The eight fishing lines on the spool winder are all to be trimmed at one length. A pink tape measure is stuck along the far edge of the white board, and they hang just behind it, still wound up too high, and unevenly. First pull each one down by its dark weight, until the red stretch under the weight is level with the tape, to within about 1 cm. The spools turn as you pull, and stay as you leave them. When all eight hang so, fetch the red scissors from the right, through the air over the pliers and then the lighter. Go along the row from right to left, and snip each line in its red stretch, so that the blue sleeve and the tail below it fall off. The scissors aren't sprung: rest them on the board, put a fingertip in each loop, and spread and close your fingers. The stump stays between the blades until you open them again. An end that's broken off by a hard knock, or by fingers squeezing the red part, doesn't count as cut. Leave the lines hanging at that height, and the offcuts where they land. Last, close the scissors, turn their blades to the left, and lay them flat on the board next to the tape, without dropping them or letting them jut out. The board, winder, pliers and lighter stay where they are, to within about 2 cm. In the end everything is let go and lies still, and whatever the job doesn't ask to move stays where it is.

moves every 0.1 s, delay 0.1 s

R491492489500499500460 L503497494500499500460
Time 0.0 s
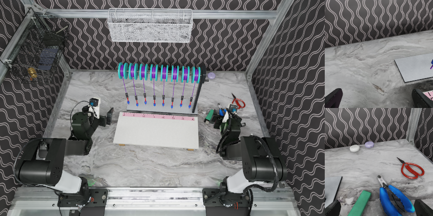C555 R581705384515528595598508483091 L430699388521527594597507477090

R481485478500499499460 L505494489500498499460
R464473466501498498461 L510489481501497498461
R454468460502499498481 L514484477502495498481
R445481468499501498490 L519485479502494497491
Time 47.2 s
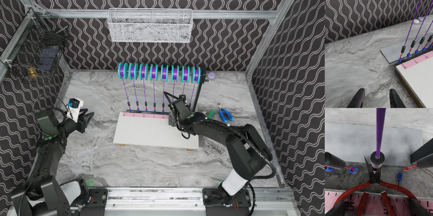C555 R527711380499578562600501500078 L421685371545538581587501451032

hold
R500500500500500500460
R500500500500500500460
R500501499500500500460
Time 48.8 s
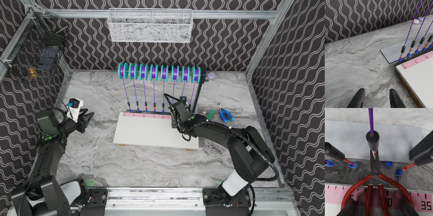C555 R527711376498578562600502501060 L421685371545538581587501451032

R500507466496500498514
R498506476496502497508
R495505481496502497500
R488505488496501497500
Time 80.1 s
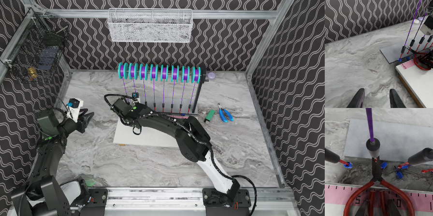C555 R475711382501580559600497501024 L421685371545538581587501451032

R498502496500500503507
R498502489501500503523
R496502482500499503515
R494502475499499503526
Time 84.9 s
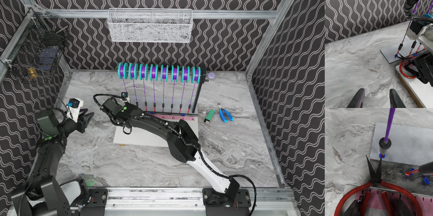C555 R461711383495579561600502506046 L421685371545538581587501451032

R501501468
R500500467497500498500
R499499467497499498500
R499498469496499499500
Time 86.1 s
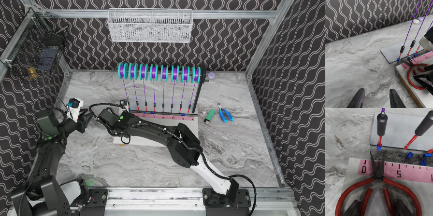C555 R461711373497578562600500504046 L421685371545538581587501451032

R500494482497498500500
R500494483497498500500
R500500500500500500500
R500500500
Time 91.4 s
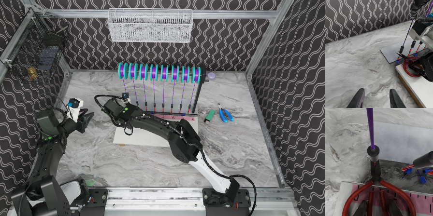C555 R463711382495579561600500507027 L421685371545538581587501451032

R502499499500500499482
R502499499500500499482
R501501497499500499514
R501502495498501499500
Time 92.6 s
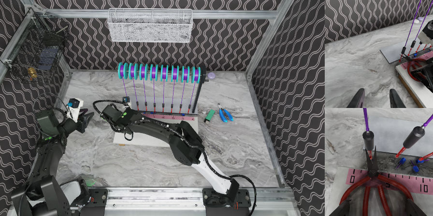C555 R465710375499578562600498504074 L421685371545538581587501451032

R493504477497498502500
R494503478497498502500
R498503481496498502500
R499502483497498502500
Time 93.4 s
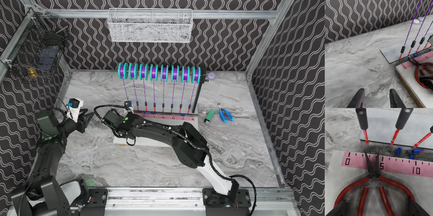C555 R467711370499579561600498505075 L421685371545538581587501451032

R497498492498498503500
R495497493498499502500
R495497493498499502500
R495497494498499502500
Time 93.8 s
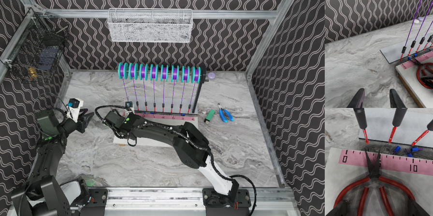C555 R468711370499579561600498505075 L421685371545538581587501451032

R500500500500500500500
hold
hold
hold
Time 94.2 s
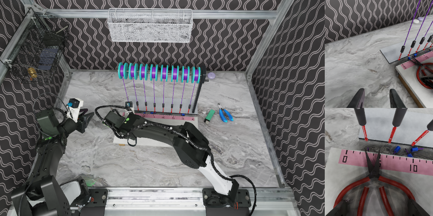C555 R468711370499579561600498505075 L421685371545538581587501451032

hold
hold
hold
hold
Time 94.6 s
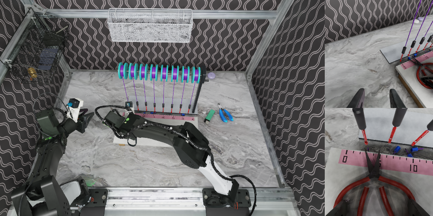C555 R468711370499579561600498505075 L421685371545538581587501451032

hold
hold
hold
hold
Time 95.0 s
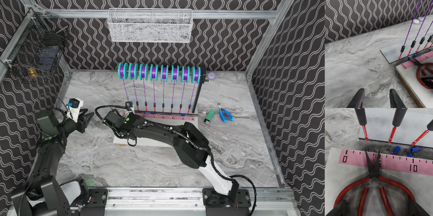C555 R468711370499579561600498505075 L421685371545538581587501451032

hold
hold
hold
hold
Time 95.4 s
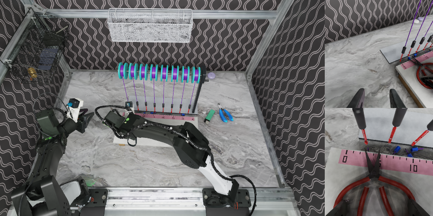C555 R468711370499579561600498505075 L421685371545538581587501451032

hold
hold
hold
hold
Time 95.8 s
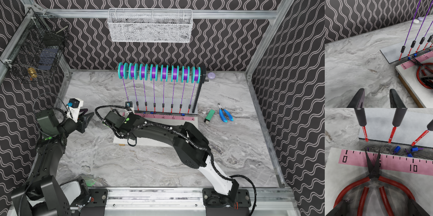C555 R468711370499579561600498505075 L421685371545538581587501451032

hold
hold
hold
hold
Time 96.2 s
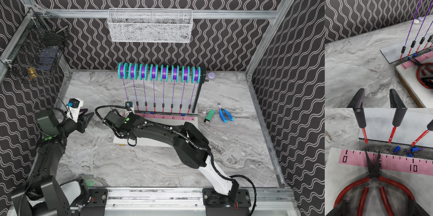C555 R468711370499579561600498505075 L421685371545538581587501451032

hold
hold
hold
hold
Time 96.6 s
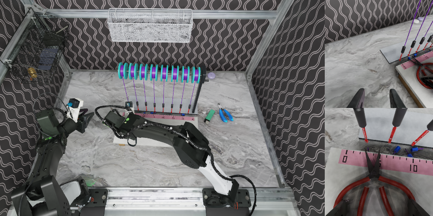C555 R468711370499579561600498505075 L421685371545538581587501451032

hold
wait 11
R500500497500500500476
R500500494500500500476
R500500495500500500460
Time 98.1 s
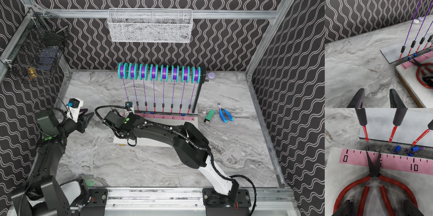C555 R468711369498580561600499505058 L421685371545538581587501451032

R502500497501500500460
R502500499501501499470
R503499500501501499490
R503499501501501499495
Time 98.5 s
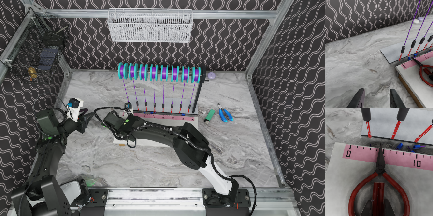C555 R467711368497580560600499506014 L421685371545538581587501451032

R503499501501501499495
R503499501501501499495
R503496500501501499504
R503493499
R503487498501493499500
R503482497501485500500
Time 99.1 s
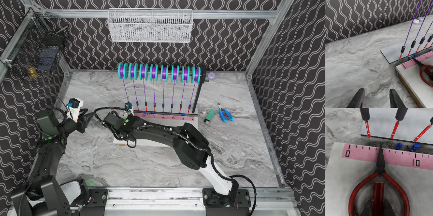C555 R468711367498580560600498506014 L421685371545538581587501451032

R505480497501474501500
R501479499501465504500
R498480505502460507500
R495480509503457509500
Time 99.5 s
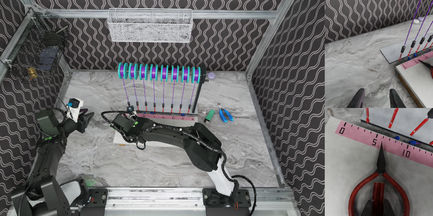C555 R476710362489584553594492532014 L421685371545538581587501451032

R491480510504454511500
R489479508505452511500
R489479506505451511500
R490479504505451511500
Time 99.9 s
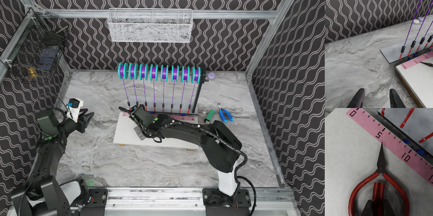C555 R482710364471585543579496562014 L421685371545538581587501451032

R490479501505450512500
R492479499505449512500
R490483501505449512500
R489486503505449511500
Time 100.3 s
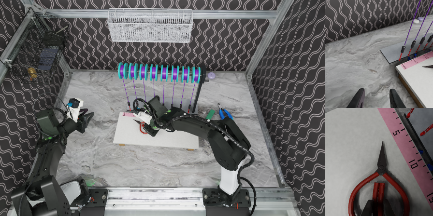C555 R485711365453585523547502588014 L421685371545538581587501451032

R485488507506459511500
R482491509506469511500
R484493505505480510500
R485495504504487509500
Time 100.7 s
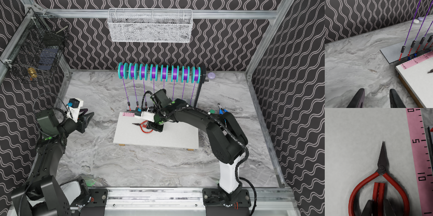C555 R486711366445584506515503599014 L421685371545538581587501451032

R486497505503492508500
R487499506503495508500
R488498507502496507500
R488498507502497507500
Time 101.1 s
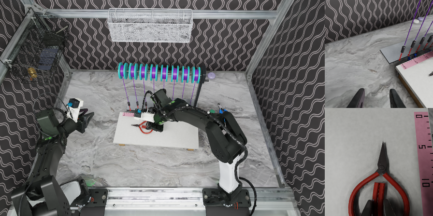C555 R485711365444583503509502600014 L421685371545538581587501451032

R489498507502497507500
R489498507502497507500
R489498507502497507500
R490499507502498506500
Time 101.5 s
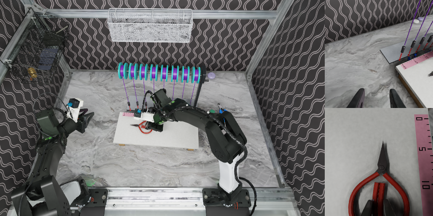C555 R484711365442582503507502600014 L421685371545538581587501451032

R493499506502499504500
R496499504
R499499503
hold
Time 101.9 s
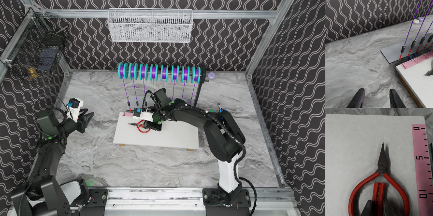C555 R482711367438579503505501600014 L421685371545538581587501451032

hold
hold
hold
R501499501500500499514
R501499501500500499514
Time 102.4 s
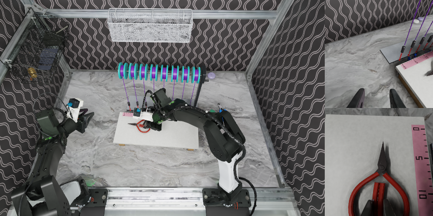C555 R482711367438579503505501600016 L421685371545538581587501451032

R501499501500500499510
hold
hold
hold
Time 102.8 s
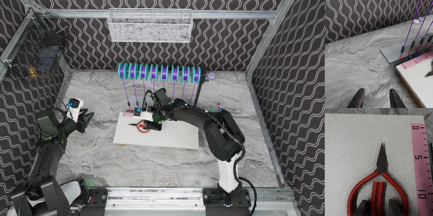C555 R482711367439579503506501600027 L421685371545538581587501451032

R500492500
R499486501
R503475497
R507467492
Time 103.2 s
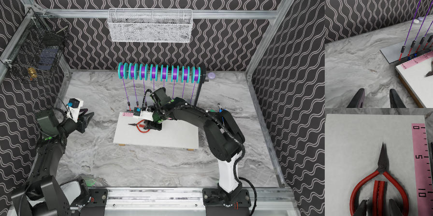C555 R482710367440580502505502600027 L421685371545538581587501451032

R520461477
R529451466503500502500
R536454457504500503533
R539466455502500501533
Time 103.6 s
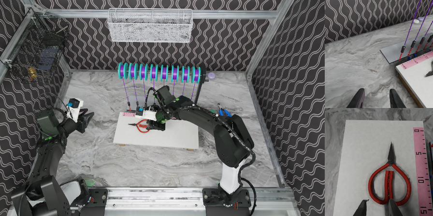C555 R489697358439579502505501600043 L421685371545538581587501451032

R528484469500500500517
R515496484
R507502493
R504503495
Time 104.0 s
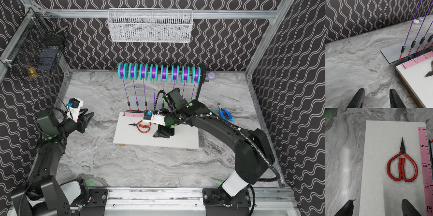C555 R495692352439579503505500600060 L421685371545538581587501451032

R504502496
R503501497
R502500498
R501497499
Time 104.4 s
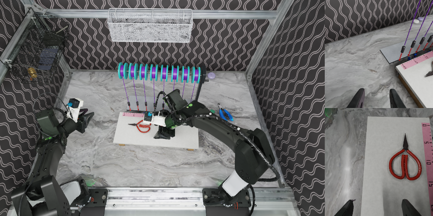C555 R496694351440580502505502600060 L421685371545538581587501451032

R500496499
R499495500
R499496501
R499499501
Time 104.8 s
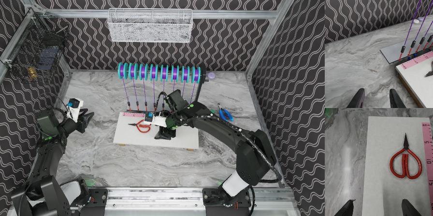C555 R496693350439579502505501600060 L421685371545538581587501451032

R498500501
R498500501
R499500501
hold
hold
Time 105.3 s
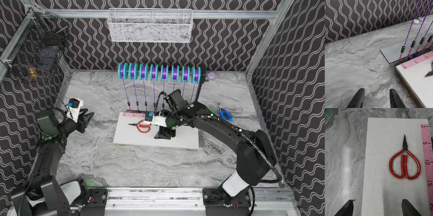C555 R496693351439579503505501600060 L421685371545538581587501451032

hold
hold
hold
hold
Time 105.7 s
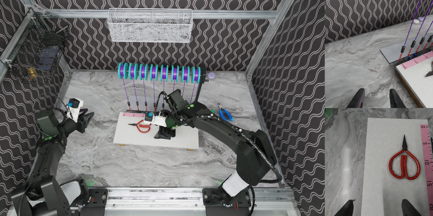C555 R496693351439579503505500600060 L421685371545538581587501451032

hold
hold
hold
hold
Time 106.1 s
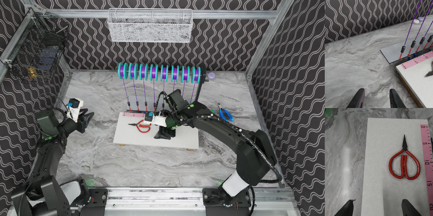C555 R496693351439579503505500600060 L421685371545538581587501451032

hold
hold
hold
hold
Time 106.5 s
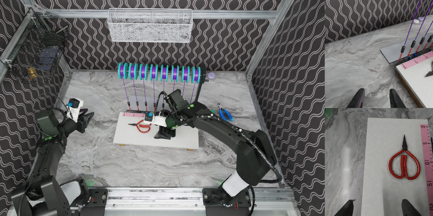C555 R496693351439579503505500600060 L421685371545538581587501451032

done
